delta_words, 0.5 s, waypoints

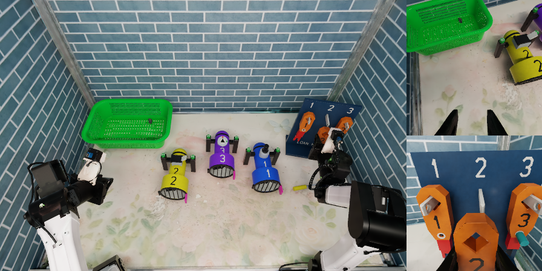R 450 709 556, 20 4 98, 98 0 -20, 40. L -307 658 354, 19 68 71, 95 5 -29, 33. Camera 886, 0 78 63, 100 0 0

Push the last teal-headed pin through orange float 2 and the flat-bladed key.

R right 6 up 16 near 1 tipaway 3 cw 1 tipright 1 close 40 L right 6 down 3 near 5 tipnear 1 cw 1 tipright 2 open 1
